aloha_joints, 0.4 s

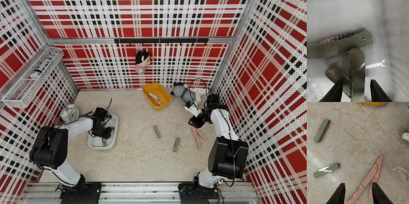R joints -12 90 72 -54 -23 -52, 346 -307 157, 34 35 -87, 70 -71 -1, 42. L joints -12 99 56 -37 0 3, 315 240 32, 16 -4 -99, -26 -97 0, 42. Camera -120 -73 902, 64 0 -77, 0 -100 0
[-0.205, 1.722, 0.976, -0.651, -0.002, 0.057, 0.45, -0.211, 1.564, 1.249, -0.945, -0.409, -0.906, 0.45]

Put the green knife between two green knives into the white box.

[-0.206, 1.688, 1.029, -0.742, -0.003, 0.051, 0.46, -0.211, 1.564, 1.248, -0.945, -0.409, -0.906, 0.46]
